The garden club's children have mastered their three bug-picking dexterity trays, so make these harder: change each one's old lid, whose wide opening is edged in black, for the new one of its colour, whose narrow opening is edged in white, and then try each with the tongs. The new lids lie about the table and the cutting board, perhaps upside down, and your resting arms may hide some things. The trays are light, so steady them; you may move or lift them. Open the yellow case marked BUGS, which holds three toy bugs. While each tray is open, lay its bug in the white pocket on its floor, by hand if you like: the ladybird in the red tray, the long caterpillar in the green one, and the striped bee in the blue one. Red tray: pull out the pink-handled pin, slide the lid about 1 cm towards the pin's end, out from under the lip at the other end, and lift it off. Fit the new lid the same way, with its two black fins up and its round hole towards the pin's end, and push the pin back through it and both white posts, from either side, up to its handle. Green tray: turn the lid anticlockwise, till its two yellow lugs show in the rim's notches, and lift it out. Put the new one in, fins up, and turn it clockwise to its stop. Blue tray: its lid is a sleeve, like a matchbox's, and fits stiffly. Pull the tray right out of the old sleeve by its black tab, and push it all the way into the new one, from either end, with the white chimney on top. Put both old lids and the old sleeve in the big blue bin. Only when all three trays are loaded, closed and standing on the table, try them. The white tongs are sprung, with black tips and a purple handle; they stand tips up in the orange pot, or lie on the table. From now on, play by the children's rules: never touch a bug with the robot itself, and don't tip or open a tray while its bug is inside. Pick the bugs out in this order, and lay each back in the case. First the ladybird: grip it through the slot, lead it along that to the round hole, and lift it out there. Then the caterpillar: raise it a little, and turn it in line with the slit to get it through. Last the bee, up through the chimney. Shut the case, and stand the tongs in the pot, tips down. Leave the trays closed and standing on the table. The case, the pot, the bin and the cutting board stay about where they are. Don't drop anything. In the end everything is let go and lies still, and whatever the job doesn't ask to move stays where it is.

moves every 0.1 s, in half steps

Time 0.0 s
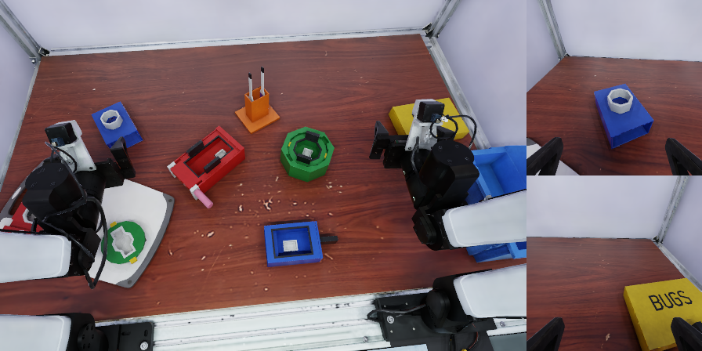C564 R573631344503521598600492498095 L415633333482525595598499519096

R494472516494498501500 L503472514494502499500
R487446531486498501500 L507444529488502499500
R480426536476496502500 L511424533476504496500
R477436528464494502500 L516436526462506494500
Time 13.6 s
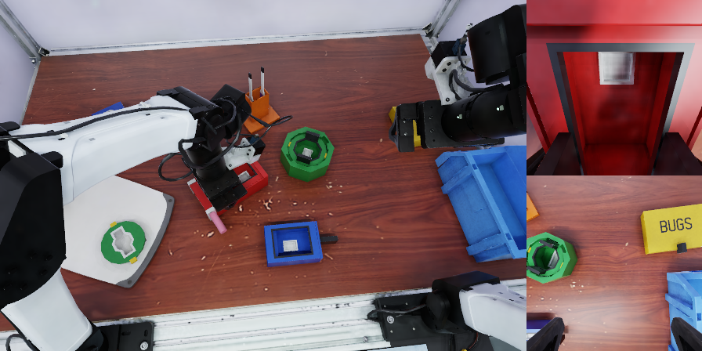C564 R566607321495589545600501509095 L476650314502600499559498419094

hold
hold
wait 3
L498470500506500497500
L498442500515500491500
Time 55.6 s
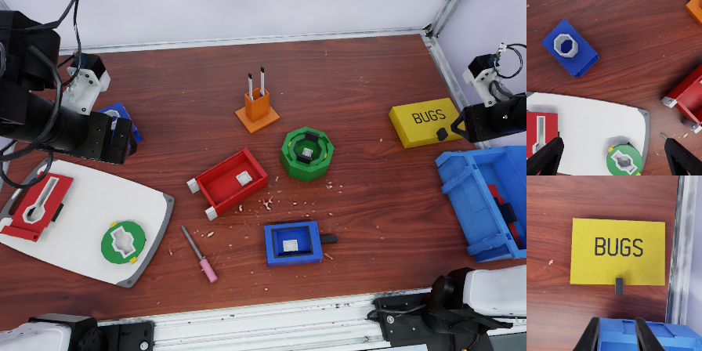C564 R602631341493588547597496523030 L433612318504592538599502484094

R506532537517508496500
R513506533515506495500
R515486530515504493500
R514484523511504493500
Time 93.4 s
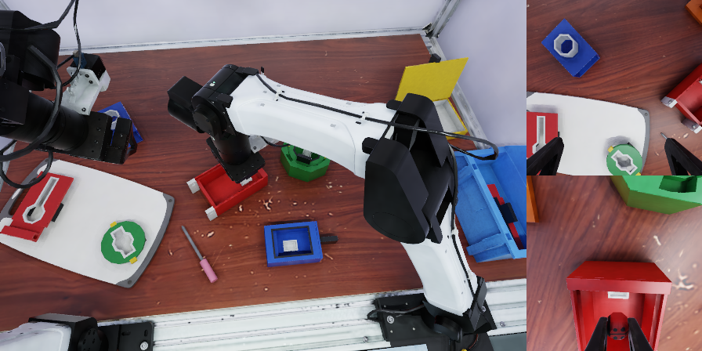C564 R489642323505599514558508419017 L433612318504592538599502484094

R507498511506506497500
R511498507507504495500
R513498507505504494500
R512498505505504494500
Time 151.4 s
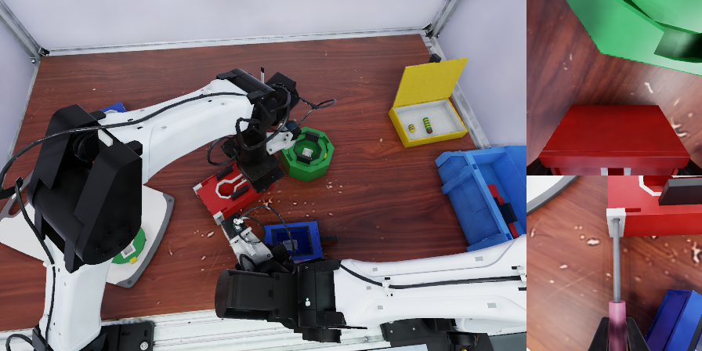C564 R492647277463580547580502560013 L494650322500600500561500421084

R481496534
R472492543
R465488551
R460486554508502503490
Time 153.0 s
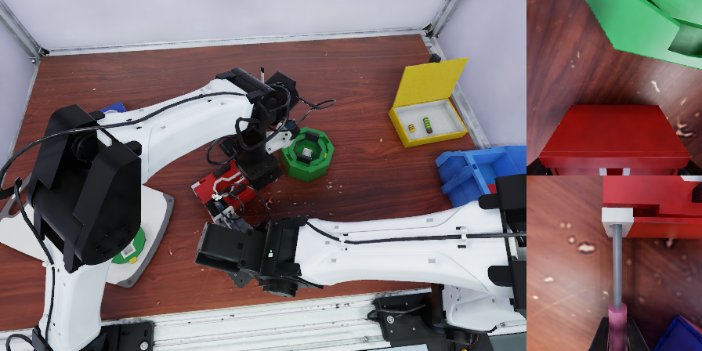C564 R489651282473591531577501563013 L493650323498600502561503421084

R430460594538510526500 L507502495
R431460592539510528490 L509502495496500496490
R431460592539510528504 L509502495
R433460592539510528500 L509502495
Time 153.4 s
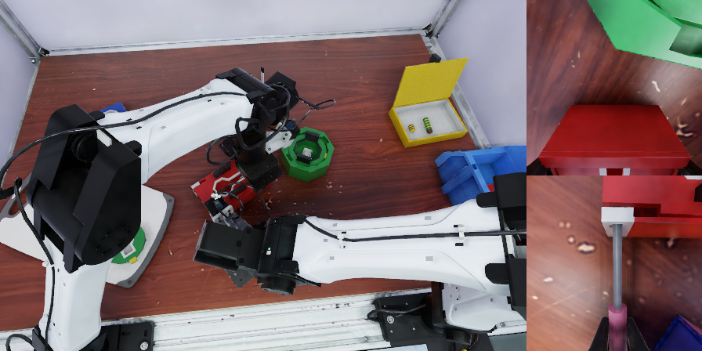C564 R489652282474592530577502563013 L493650323498600502561503421084

R431458592539510528500 L507502495
R431458592539510528500 L507502495
R431458592539510528500 L507502495
R431458592539510528500 L507502495
R431460592541510528500 L507502495
R431458592541510528500 L507502495
R431458592541512528500 L507502495
R431458592541512528500 L507502495
R431458592539512528500 L507502495
R500500500500500500500 L507502495
L507502495
R499500506502502500490 L507502495
R495500510 L507502495
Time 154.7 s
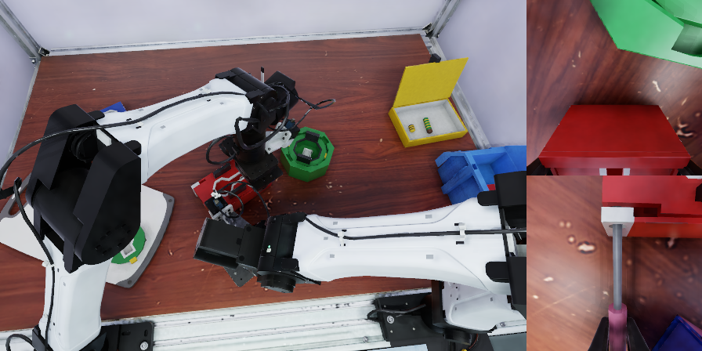C564 R489651282474592529577502564013 L493650323498600501561502421084

R497500510 L507502495
R497500510 L507502495
R500496500510502505490 L507502495
R505492490513502507490 L507502495
R511488487517504510490 L507502495
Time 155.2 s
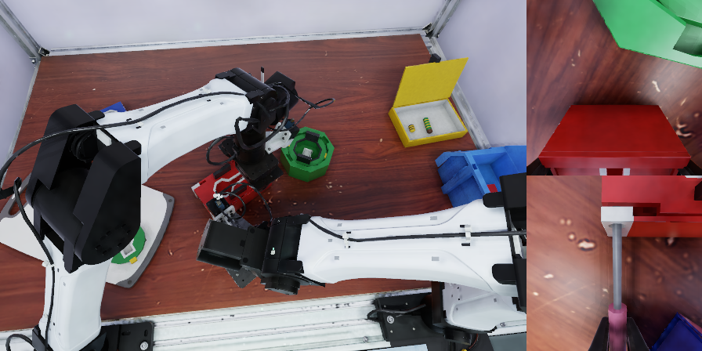C564 R490651282472592529576503564013 L493650322499600500563501423084

R512484485519508510504 L506500497
R507480487521510512500 L504500502500508498490
R507478487523512514500 L497498510502508500490
R510476485521512514490 L495498514504506500490
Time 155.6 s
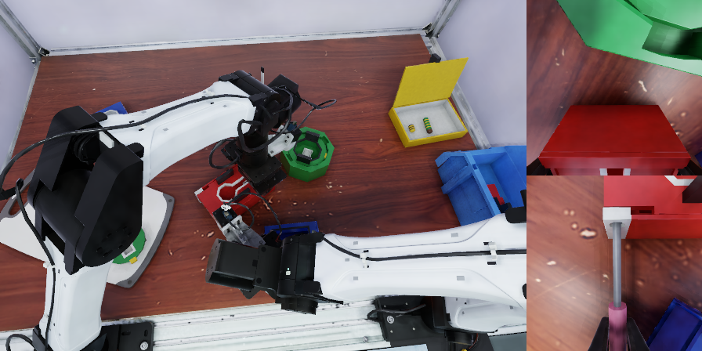C564 R492650279469588535577502564013 L495650320500600498563498423084

R516474481521510512490 L494498516504506500490
R518474482521510512490 L492500517506506501490
R518474482521510512490 L488500523508506503490
R516478485517510510490 L483502528510506505490
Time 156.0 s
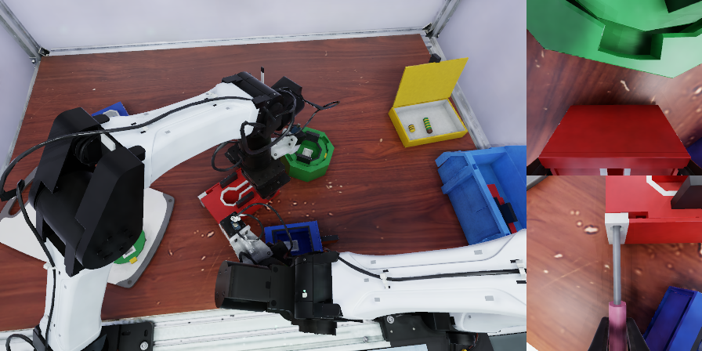C564 R494649276465584542578501562013 L497650318503600495563494422084

R515478487515510508490 L479502532512504505490
R515478487515508508490 L476502536513504507490
R513480495512508505490 L474504538513504507490
R510482503510508503490 L474504540515504510490
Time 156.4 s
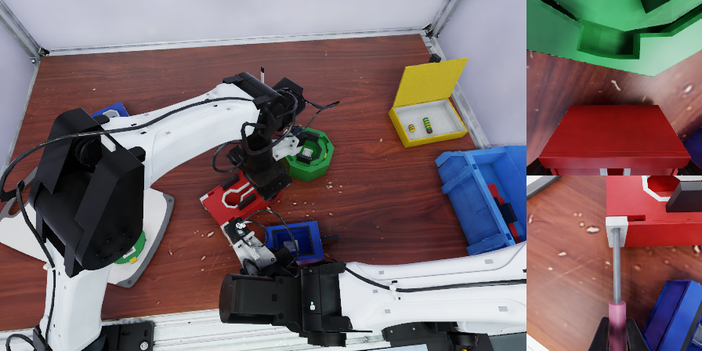C564 R494648275464582545579501561013 L498650316504600493562492422084

R503484510510508503490 L472504543517504510490
R503484512510508503504 L470504543517504510490
R503484510510508503500 L472504541515504510490
R503484510510508503490 L472504541515504510490
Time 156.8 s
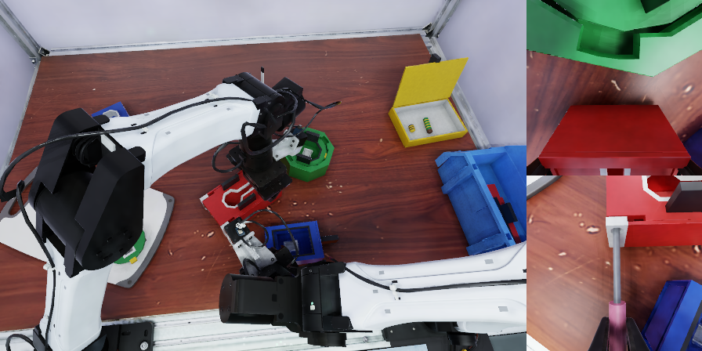C564 R494648275464582545579501561013 L498650316504600493562492422084

R503484510510508503490 L472504541517504510490
R503484510510508503504 L472504541517504510490
R503484510510508503500 L472504541515504510490
R503484510510508503490 L472504541515504510490
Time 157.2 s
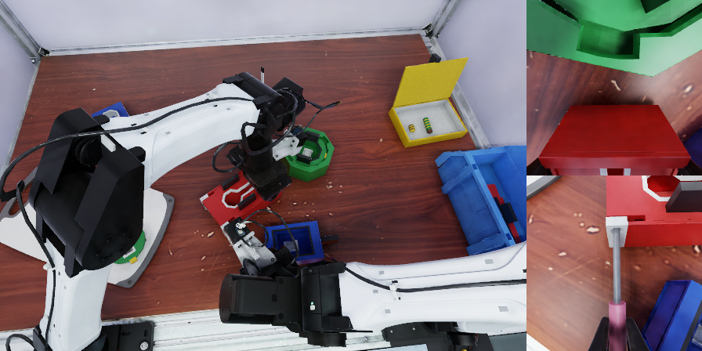C564 R494648275464582545579501561013 L498650316504600493562492422084

R503484510510508503490 L472504541517504510490
R503484510510508503490 L472504541517504510490
R503484510510506503504 L472504541515504510490
R503484510510506503500 L472504541515504510490
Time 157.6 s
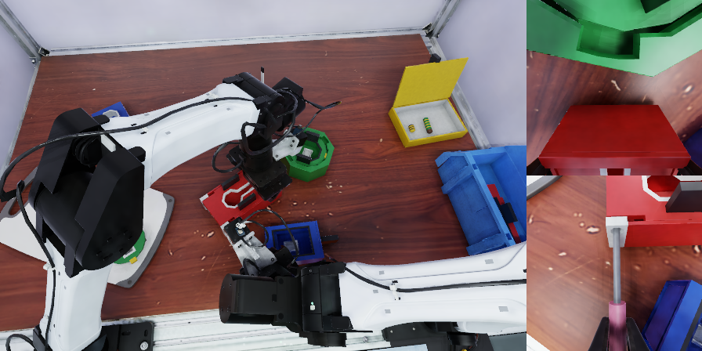C564 R494648275464582545579501561013 L498650316504600493562492422084

R503484510510508503490 L472504543517504510490
R503484510510508503490 L472504541517504510490
R503484510510506503490 L472504541515504510490
R498484520508508501490 L472504543517504510490
R493484527506508499504 L472504543517504510490
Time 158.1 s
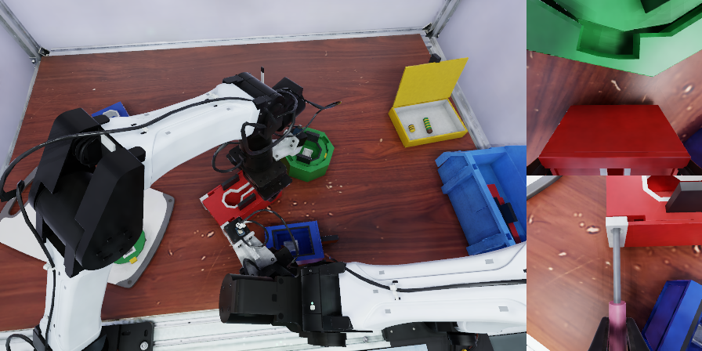C564 R494647275464582545579501561013 L498650316504600493562492422084

R493484527506508499500 L472504543517504510490
R487484529506506499490 L472504543517504510490
R485486535508506499490 L472504543517504512490
R480486538508506501490 L472504543517504512490
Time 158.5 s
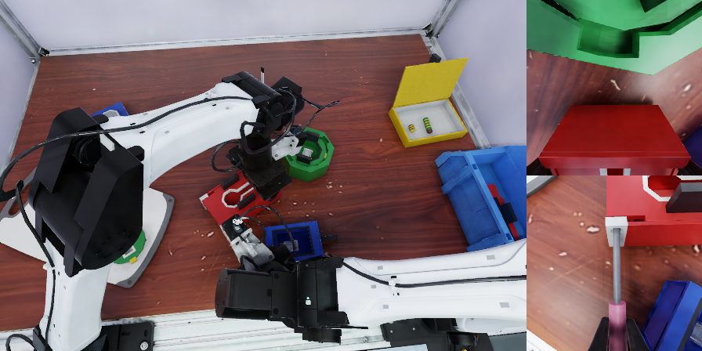C564 R494647275466584543579501561013 L498650316505600492561491422084

R480486542508506501490 L472504543517502512490
R480486544508506501490 L472504543517500512490
R477486548510508501490 L474504542517500512490
R477486548512508501490 L474504542519498512490
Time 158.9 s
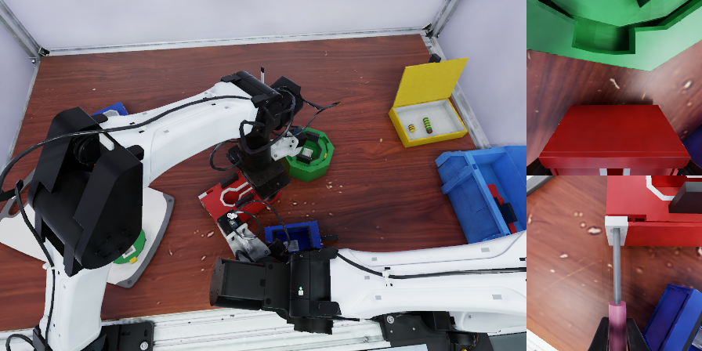C564 R493647276468586539579502562013 L498650316505600492559490420084

R479486546514508503490 L474504542519496512490
R482486544516508504490 L476506542519494512490
R484486545518508506490 L476504542519494512490
R484486545520508506490 L476504542519494512490
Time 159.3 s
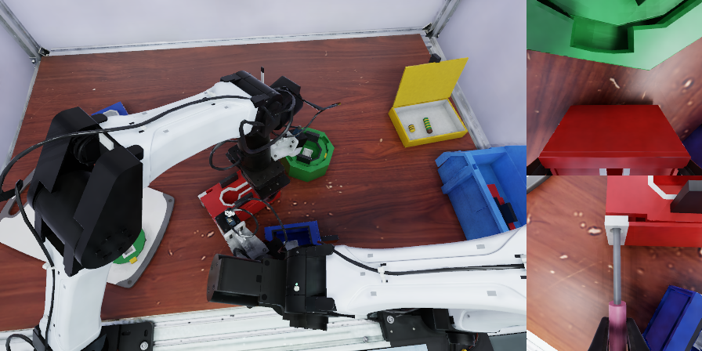C564 R492647276468587538579502562013 L498650316505600492559490420084

R484486545520508506490 L476504542519494512490
R484486543520508506490 L476504542519494512490
R484486543520510506490 L476504540517494512490
R484486543520510506490 L474504540517494512490
R484486543518510506490 L474504540517494512490
R484486543518510506490 L474504538517494512490
R484486543520510506490 L474504538517494512490
R484486543518510506490 L474504538517494512490
R484486543518510506490 L474506538517494512490
R484486543518510506490 L474504538517494512490
R484486543518510506490 L474504538517494512490
R484486543518510506490 L474504538517494512490
R484486543517510508490 L474504538517494512490
R500500500500500500490 L474504538517494512490
L474506538517494512490
L474504538517494512490
L474504538517494512490
R495500510 L474504538517494512490
R490500515500502498490 L474504538517494512490
R488500521 L474504538517494512490
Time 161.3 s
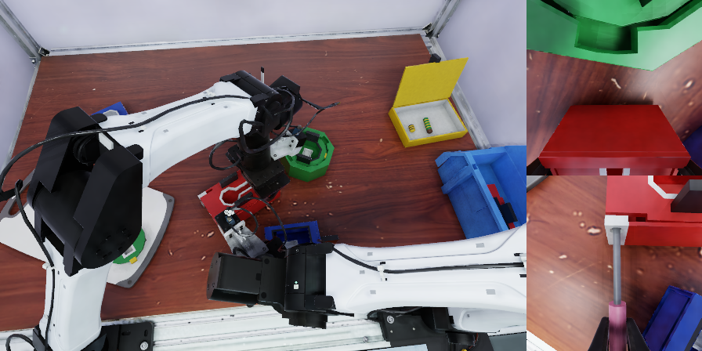C564 R492647276469588537578502562013 L498650317505600492559491420084

R488500521 L474504538517494512490
R486500525502504498490 L474506538517494512490
R481500530 L474504538517494512490
R479500534504504498490 L474504538517494512490
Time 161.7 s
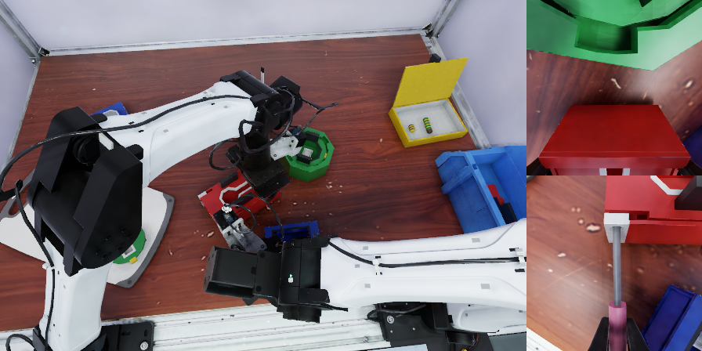C564 R492647276471590533578502562013 L497650317505600492559491420084

R476498538506504501490 L474504538517494512490
R476498538510504503490 L474504538517494512490
R476496536512504505490 L476504536515494512490
R477494534514506505490 L477504534515496512490
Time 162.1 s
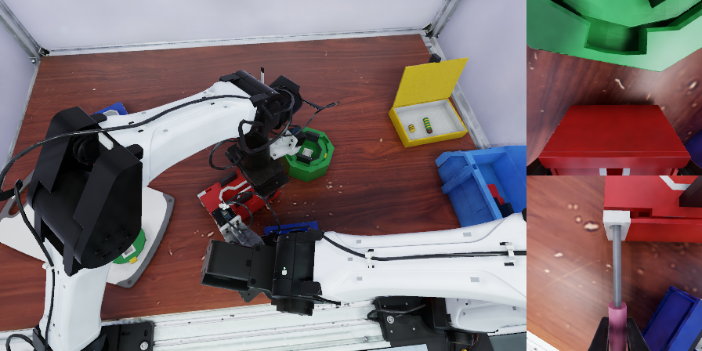C564 R492648277473591531578502562013 L497650317504600493560492420084

R477494534513506507490 L479504532515496512490
R477492534513506507490 L479504530513496511490
R477492534513506507490 L479504530513496511490
R477492534513506507490 L479504530513498511490
R477492532513506507490 L479504530513498511490
R477492532513506507490 L479504530513498511490
R477492532513506507490 L479504528513498511490
R477492532513506507490 L481504528513498509490
R477492532513506507490 L481504528513498511490
R477490532513506507490 L481504528513498509490
R477490532513506507490 L481504528513498509490
R477490532513506507490 L481504528513498509490
R477490532513506507490 L481502528513498509490
R477490532513506509490 L481502528513498509490
R477490532513506509490 L481504528513498509490
R477490532513506507490 L481504528513498509490
R474490538513508507490 L481504528513498509490
R470488541512508505490 L481504528513498509490
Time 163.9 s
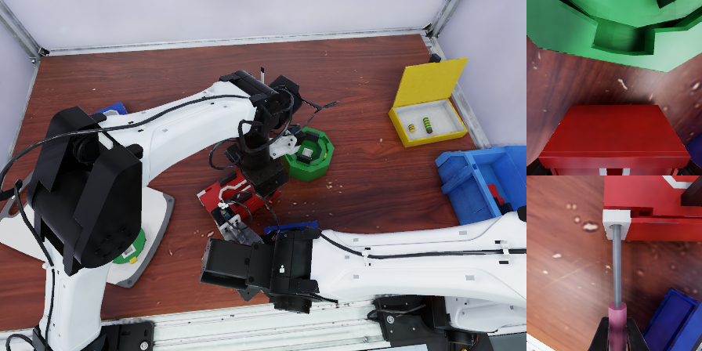C564 R492648277474592530578501562013 L497650318504600494560493420084

R467486545510510505490 L481504528513498509490
R465486549510510505490 L481504528513498509490
R463484553512510505490 L481502526511498509490
R460482556513510507490 L484502525511498509490
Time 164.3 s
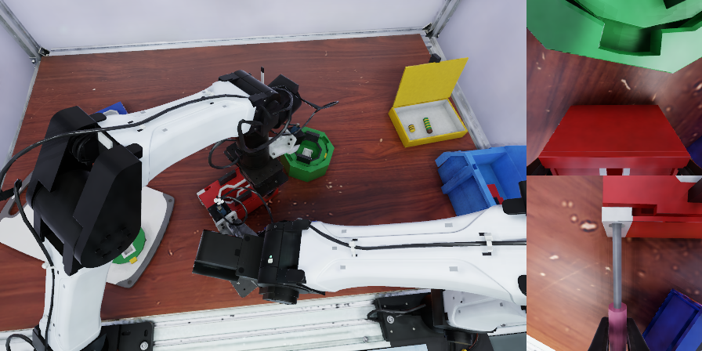C564 R492648278479594526579501562013 L496650318504600495560493420084

R462480555517510510490 L484502525511496509490
R465480553519510510490 L484502523511496509490
R465480551521510512490 L486502521509498509490
R463478551523510514490 L486502519509498509490
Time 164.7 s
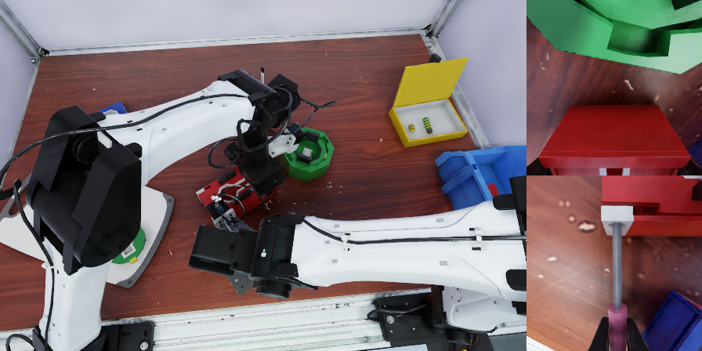C564 R492649278481595524579500561013 L496650319504600495560494420084

R463478551523510514490 L486502519509498509490
R463478551523510514490 L486502519509498509490
R463478551523508514504 L486502519509498509490
R463478551523508514490 L486502519509498509490
R463478551523508514495 L486502517509498509490
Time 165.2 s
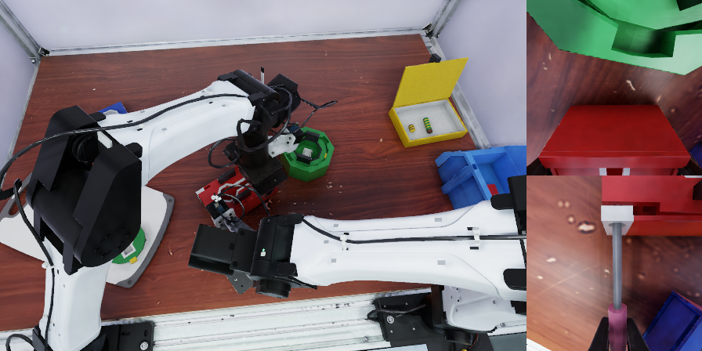C564 R491649278481595524579500561013 L496650319503600496560495420084

R465478551523510514495 L488502515507498507490
R465476549523508514495 L491500513507498507490
R465474545521508514490 L491500509506500505490
R472472539521506514490 L493500505
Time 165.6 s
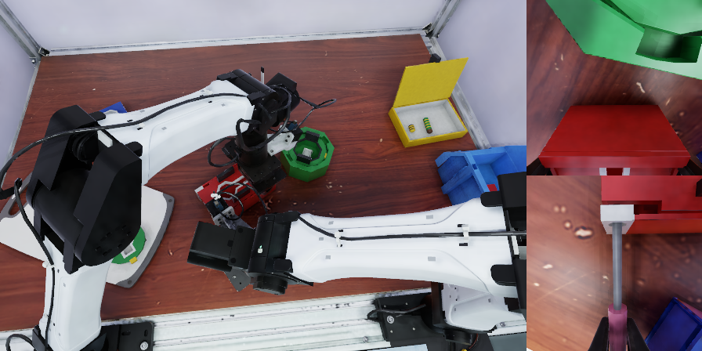C564 R491650280481595525580500560013 L495650321502600498561497421084

R472470537521506512490 L496500502
R474470536521506512490
R477470534519506512504
R477470530517506512500
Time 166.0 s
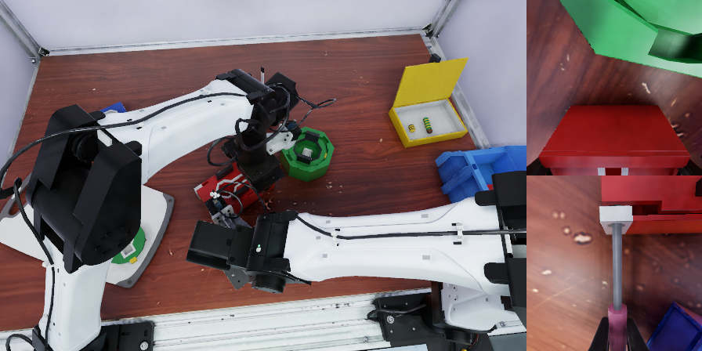C564 R490650281480595526580500560013 L494650322501600499561499421084

R479470528517504512500 L500498496
R479470526517504510490 L501498494
R481470526515504510490 L501498494
R482472524515504510490 L500498496
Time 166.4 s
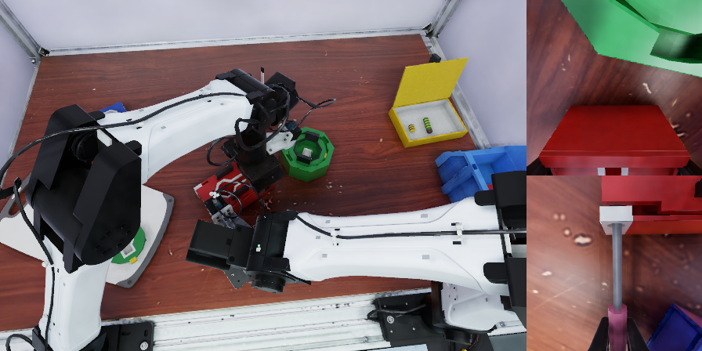C564 R490650281480594527580500560013 L494650322501600499561499421083

R482472524515504510490 L502498496
R482474522513504509490 L503498494
R484476521513504509490 L503498494
R484478517511504509490 L503500494
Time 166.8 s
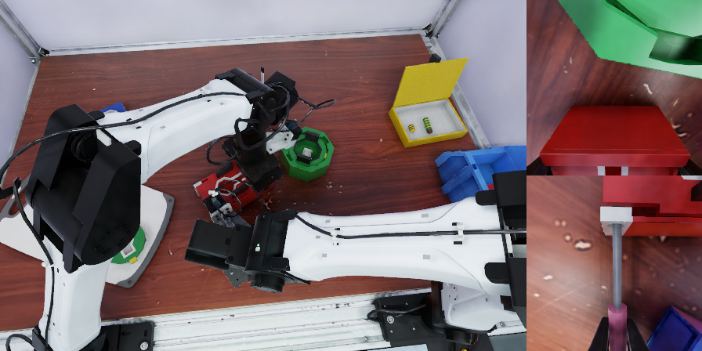C564 R489649282480594529580498560013 L494650323501600500559500419084

R486480515509504509490 L503500492
R487482513507504509490 L503500490
R489484511505502509490 L503500490498494502490
R489484509503502508490 L503500488496494502490
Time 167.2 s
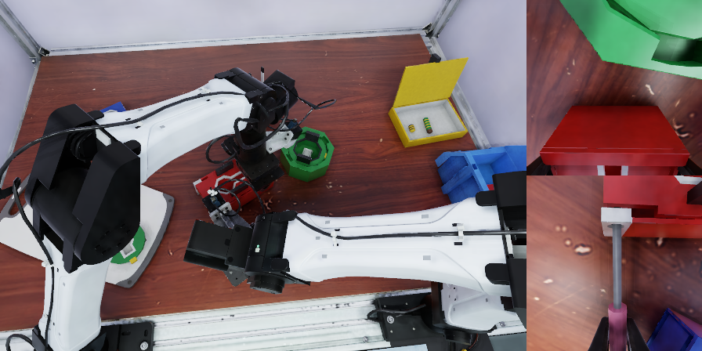C564 R489649283480593531580497560013 L494650323501600501558501419084

R489486507503502506490 L503500488496494502490
R491488505501502506490 L504502484496494502490
R494490501 L506502482494494499490
R496492500 L508502481494494499490
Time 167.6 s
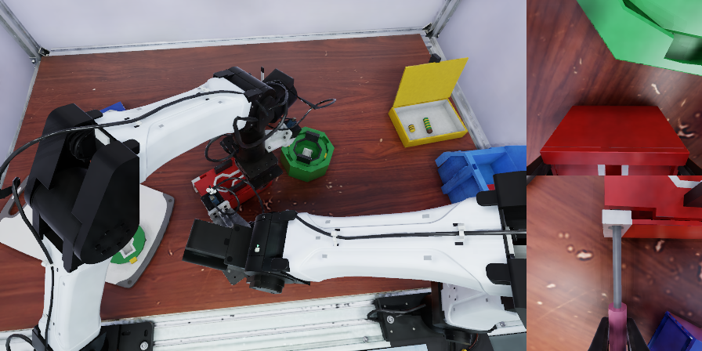C564 R488648284479592533581498559013 L494650324500600502559502419084

R496492500 L508502481494494499490
R498492500 L508502481494494499490
R498494500 L508502481494494499490
L508502481494494499490
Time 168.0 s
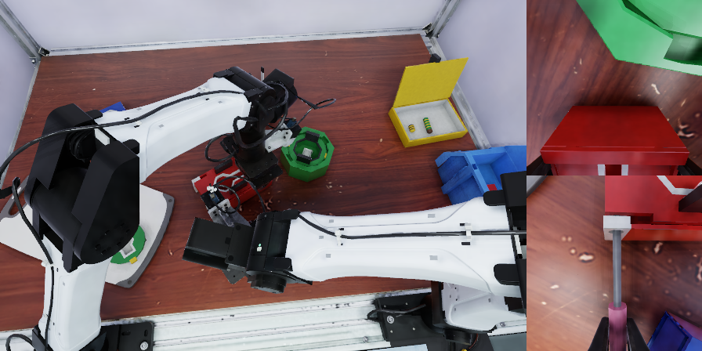C564 R488647284477591533581499559013 L494650324500600502558502419084

L508502481494494499490
L508502481494494499490
R500504498 L508502481494494499490
R500504496 L508502481494494499490
R493504509 L508504481494494499490
R484504521 L508502481494494499490
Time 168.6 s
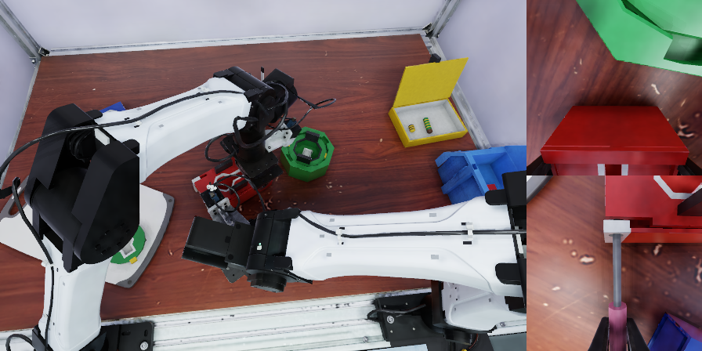C564 R487646285476591534582500558013 L494650324500600502558502419084

R475504530 L508504481494494499490
R475514532496496496490 L508504481494494499490
R478530524495494489490 L504506478494494501490
R480538516493492489490 L504506478492492501490
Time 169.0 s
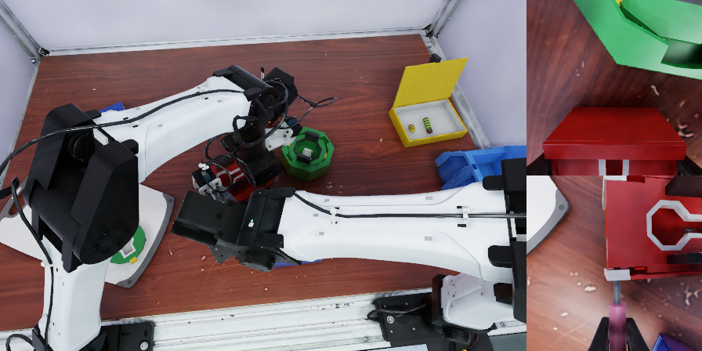C564 R482642293474589538583501556013 L494649325501600503558502418084

R487542505491490489490 L504508476492492501490
R492544497489490489490 L504508476492492501490
R492544495487490489490 L506508477492490501490
R490544497487492489490 L504508476492490501490
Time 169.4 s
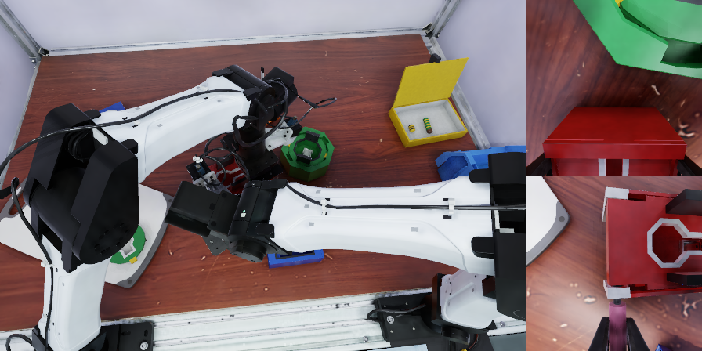C564 R480641295474589539583499556013 L494649325501600503557502418084

R488546499487492491490 L504508476492490501490
R488546497487492491490 L504508476492490501490
R490546495487492491504 L505508474492488501490
R490546495487492491490 L505508474492488501490
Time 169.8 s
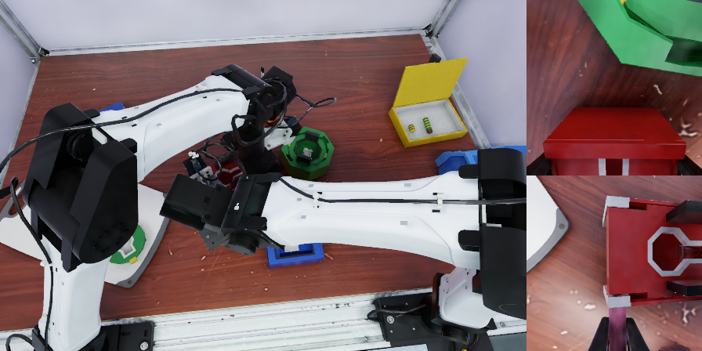C564 R479641297475589539583499556013 L493649325501600504556503417084

R493546493487492493495 L505508474492488501490
R493546491487492493495 L507508473490486501490
R493546491487492493495 L507508473490486501490
R495546489487492493490 L507508471490486501490
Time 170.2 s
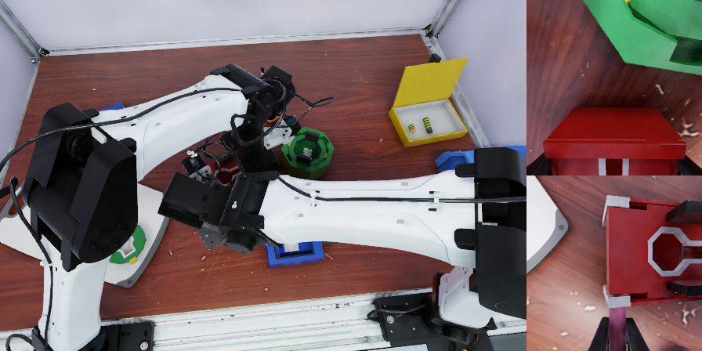C564 R479641297476589539583498556013 L493649326501600504556503417084

R495546489487492493490 L507508471490486501490
R495546489487492493490 L509508471490486501490
R495546489487492493490 L509508471490486501490
R495546487487492493490 L509508469490486501490
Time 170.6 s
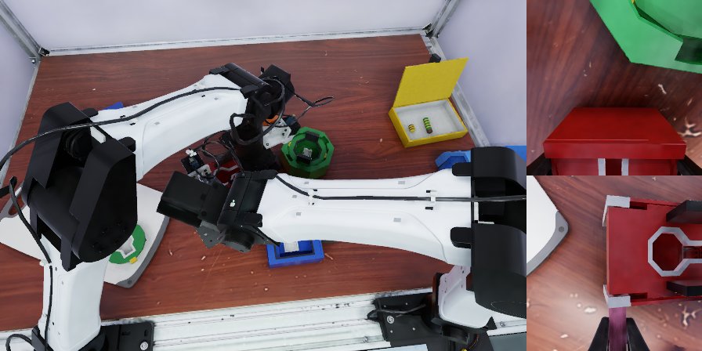C564 R478641298476589539583498556013 L493649326501600504556503417084

R497546486487492493490 L511508467490486501490
R499546486487492493490 L511508467490486501490
R499546486487492493490 L511508467490486501490
R500546484487492493490 L511508465490486501490
R500546484487492493490 L511508465490486501490
R500500500500500500490 L511508465490486501490
L511508465490486501490
L511508467490486501490
L511508465490486501490
R503512492494496497490 L511508465490486501490
R505522486490494495490 L511508465490486501490
R505522486490494495490 L511508465490486501490
R506528482487492493490 L511508465490486501490
R508534479485492490490 L511508465490486501490
R509540475481490490490 L511508465490486501490
R509538475481490490490 L511508465490486501490
R511544471479488490490 L511508465490486501490
R511548469477488488490 L511508465490486501490
R513554465475486486490 L511508465490486501490
R514558463473486485490 L511508465490486501490
R514558463473486485490 L511508465490486501490
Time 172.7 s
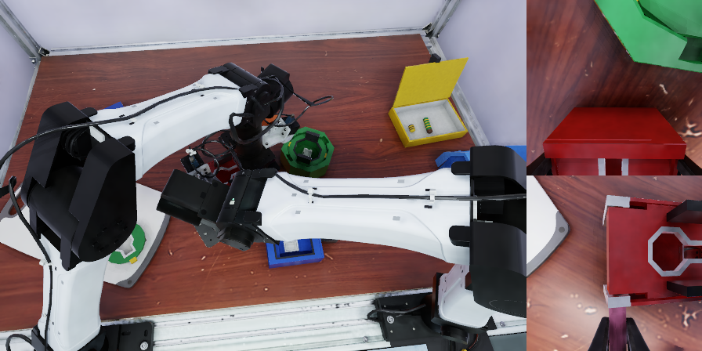C564 R478641298476589538583499556013 L493649326501600504556502417084

R514556463475486486490 L511508465490486501490
R514556463475486486490 L511508465490486503490
R516556463475486486490 L511508465492486503490
R514556463475486486490 L511508465492486503490
R514556463475486486490 L511508465490486503490
R516556463475486486490 L511508465490486503490
R514556463475486486490 L511508465490486503490
R514556463477486486490 L511508465490486503490
R514556463477486486490 L511508465492486503490
R514556463477486486490 L511508465492486503490
R514556463477486486490 L511508465490486503490
R514556463477486486490 L511508465490486503490
R500500500500500500490 L511508465490486503490
L511508465492486503490
L511508467492486503490
L511508465490486503490
R503512492494496497490 L511508465490486503490
R505522486490494495490 L511508465492486503490
R505522486490494495490 L511508467492486503490
R508528481489492493490 L511508467492486503490
R508534477485492490490 L511508465490486503490
R511538475483490490490 L513508465490486501490
R511538475483490490490 L511508465490486503490
R511544471481488488490 L511508465492486503490
R513548467479488488490 L511508467492486503490
R514554463477486486490 L511508465492486503490
R516556461475486486490 L511508465490486503490
R516556461475486486490 L511508465490486501490
R516556461475486486490 L511508465490486503490
R516556461475486486490 L511508465492486503490
R516556461475486486490 L511508465492486503490
R516556461475486486490 L511508465492486503490
R516556461475486486490 L511508465490486503490
R516556461475486486490 L511508465490486501490
R516556461475486486490 L511508465490486501490
R516556461477486486490 L511508465492486503490
R516556461477486486490 L511508465492486503490
R516556461477486486490 L511508465490486503490
R516556461477486486490 L511508465490486503490
R516556463477486486504 L511508465490486503490
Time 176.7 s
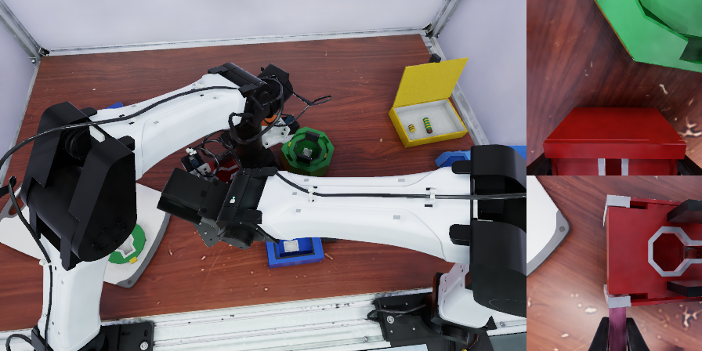C564 R478641298475589537583499556013 L493649326501600504556502417084

R500500500500500500500 L511508465492486503490
R500500500500500500490 L511508465492486503490
L511508465492486503490
L511508465490486503490
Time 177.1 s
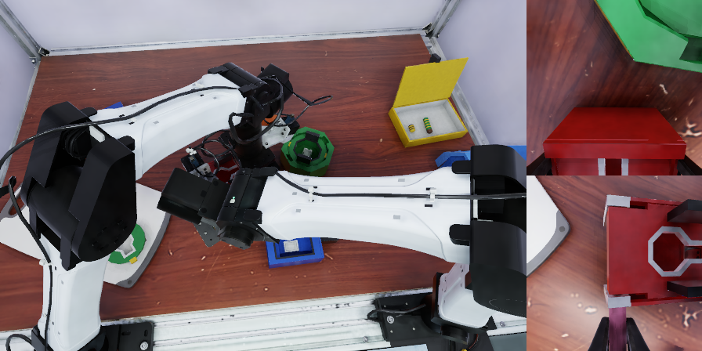C564 R478641298475589537583499556013 L493649326501600504556502417084

R503512492494498497490 L511508465490486501490
R505520486490496495490 L511508465490486503490
R505522486490496495490 L511508465492486503490
R508528481489494493490 L511508465492486503490
R508534477487492491490 L511508465490486503490
R511538475485492490490 L511508465490486503490
R511538475485492490490 L511508465490486503490
R511542471481490488490 L511508465492486503490
R513548467479488488490 L511508465492486503490
R514552463477488486490 L511508465490486503490
R516556461477488486490 L511508465490486503490
R516556461477488486504 L511508465490486503490
R516556461477488486500 L511508467492486503490
R516556461477488486490 L511508465492486503490
R516556463477488486490 L511508465492486503490
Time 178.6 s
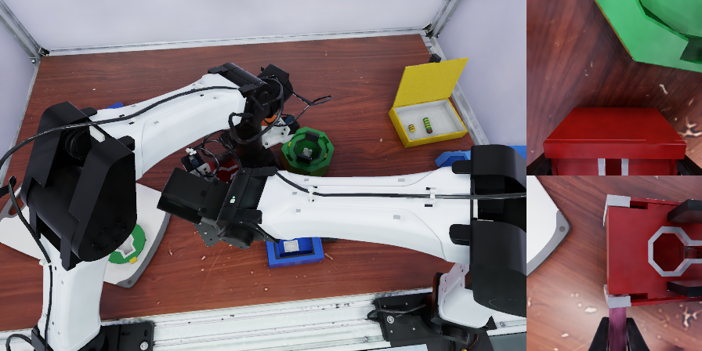C564 R478641298475590537583499556013 L493649326501600504556502417084

R516556461477488486504 L511508465490486503490
R516556461477488486500 L511508465490486501490
R516556461477488486490 L511508465490486503490
R516554461477488486490 L511508465490486503490
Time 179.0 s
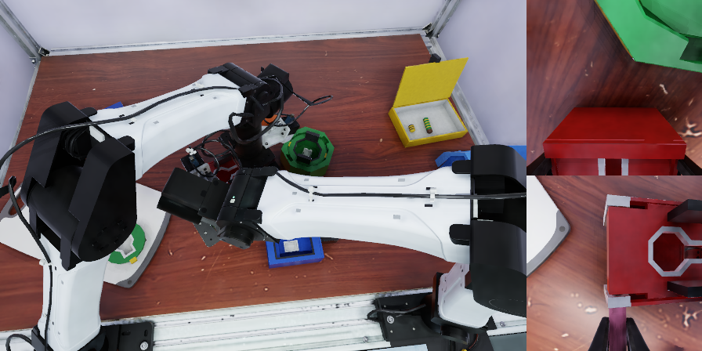C564 R478641298475590537583499556013 L493649326501600504556502417084

R516556461477488486504 L511508467492486503490
R516556463477488486500 L511508465492486503490
R516556461477488486490 L511508465490486503490
R516556461477488486490 L511508465490486503490
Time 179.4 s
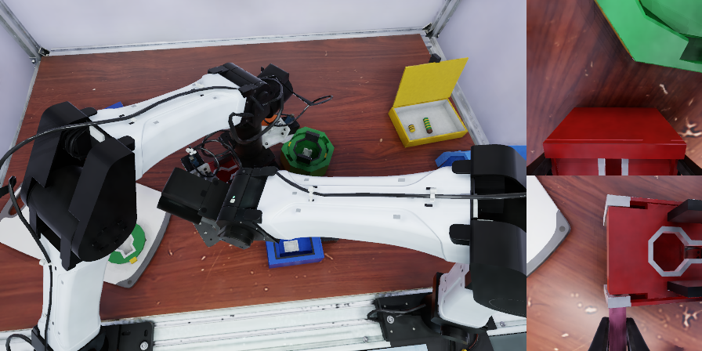C564 R478641298475590537583500556013 L493649326501600504556502417084

R516556461477488486504 L511508465490488503490
R500500500500500500500 L511508465492486503490
R500500500500500500490 L511508465492486503490
L511508465490486503490
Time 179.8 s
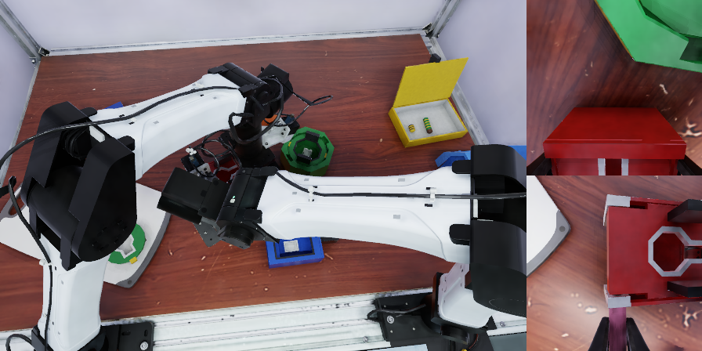C564 R478641298475590537583500556013 L493649326501600504556502417084

R500502498498500500504 L511508465490486503490
R503512492494498497490 L511508465490486503490
R505522486492496495495 L511508467492486503490
R506528480489494493495 L511508465492486503490
